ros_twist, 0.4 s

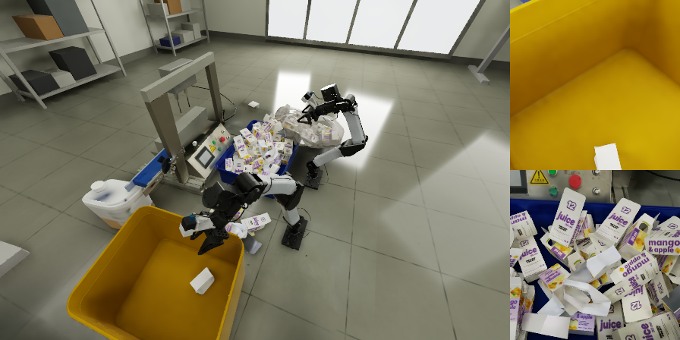R 143 -224 440, 85 -2 -53, 2 -100 7, 95. L 238 622 411, 40 68 -62, 86 -50 0, 57. Camera -44 810 1017, 30 -65 -70, -91 -42 0

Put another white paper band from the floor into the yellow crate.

right_twist: {linear: {x: 0.000, y: 0.000, z: 0.000}, angular: {x: 0.00, y: 0.00, z: 0.00}}
right_gripper: {position: 0.095}
left_twist: {linear: {x: 0.008, y: -0.197, z: -0.077}, angular: {x: -0.14, y: 0.44, z: -0.55}}
left_gripper: {position: 0.057}
